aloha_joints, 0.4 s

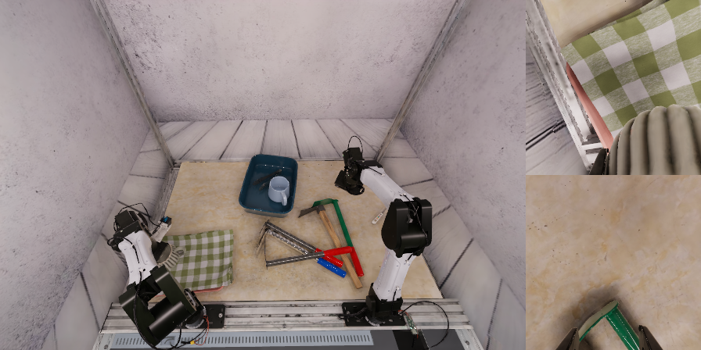R joints 5 112 94 -50 8 35, 462 -294 122, 39 -11 -92, -51 -85 -12, 42. L joints 40 71 51 -53 1 61, 194 466 100, 22 15 -96, -33 -92 -22, 11. Camera -138 70 896, 66 0 -75, -1 -100 -1
[0.702, 1.246, 0.884, -0.934, 0.026, 1.059, 0.12, 0.089, 1.952, 1.644, -0.875, 0.146, 0.608, 0.45]

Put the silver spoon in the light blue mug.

[0.700, 1.223, 1.052, -1.067, 0.038, 1.073, 0.00, -0.114, 1.740, 1.301, -0.784, 0.258, 0.647, 0.45]
